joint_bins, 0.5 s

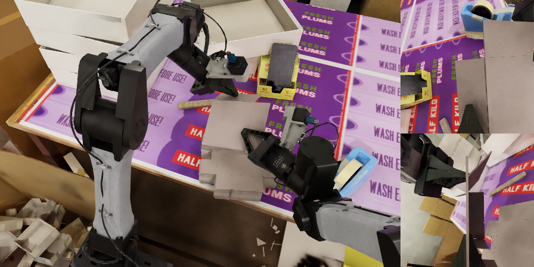R joints 33 88 31 48 -23 51, 316 56 179, 54 83 -15, 41 -42 -81, 1. L joints 2 113 101 -69 48 98, 407 116 195, 13 -74 -66, -96 7 -26, 0. Camera -118 1 764, 55 21 -81, 35 -94 0

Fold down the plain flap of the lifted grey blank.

128 128 128 128 128 128 0 126 119 106 142 127 124 0
